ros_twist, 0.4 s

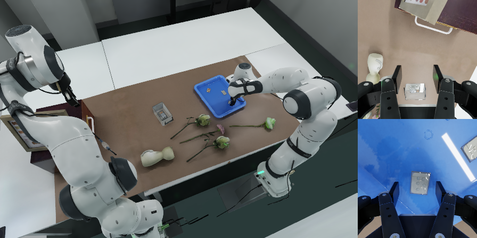R 513 -396 22, -2 -1 -100, 84 -54 -1, 58. L 504 500 470, 1 -1 -100, 98 21 1, 48. Camera -121 250 1150, 48 -18 -86, -35 -94 0

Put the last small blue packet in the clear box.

right_twist: {linear: {x: 0.000, y: 0.000, z: 0.000}, angular: {x: 0.00, y: 0.00, z: 0.00}}
right_gripper: {position: 0.058}
left_twist: {linear: {x: 0.000, y: -0.002, z: -0.002}, angular: {x: 0.00, y: 0.00, z: 0.00}}
left_gripper: {position: 0.049}
